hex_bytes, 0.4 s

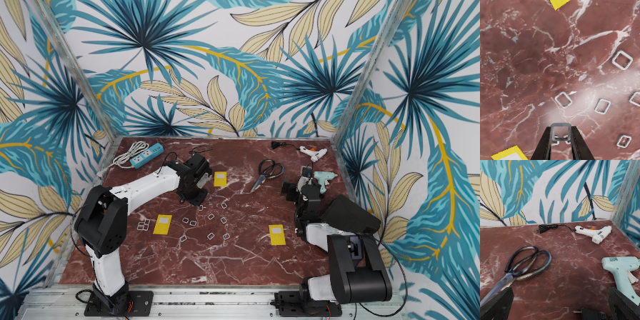R 245 749 512, 8 28 96, 100 2 -8, 92. L -151 812 455, 9 98 16, 87 0 -49, 18. Camera 882, 2 77 63, 100 -2 0

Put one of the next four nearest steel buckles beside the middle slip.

800800800800800800000BA85869A084890F703FFF
